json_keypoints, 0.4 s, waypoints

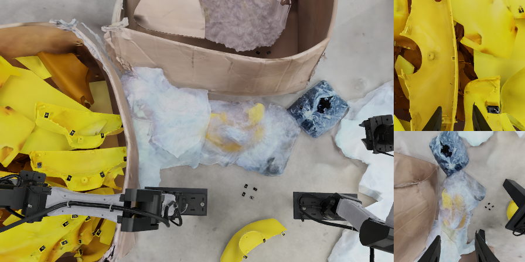R 237 -297 527, 22 9 -97, -95 -20 -23, 39. L 52 695 526, 21 54 -81, 97 -21 11, 34. Camera 58 195 1504, 17 1 -99, 3 -100 0
{"right": {"points": [211.2, -308.3, 644.1, 265.2, -291.5, 534.2, 209.1, -303.5, 520.6]}, "left": {"points": [27.7, 629.9, 623.8, 78.5, 689.4, 528.9, 26.3, 700.7, 523.3]}}

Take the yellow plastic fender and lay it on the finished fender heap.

{"right": {"points": [211.2, -308.1, 644.2, 265.8, -291.3, 534.4, 208.6, -303.6, 520.6]}, "left": {"points": [20.7, 616.3, 714.3, 72.7, 682.7, 624.6, 19.7, 694.7, 619.4]}}
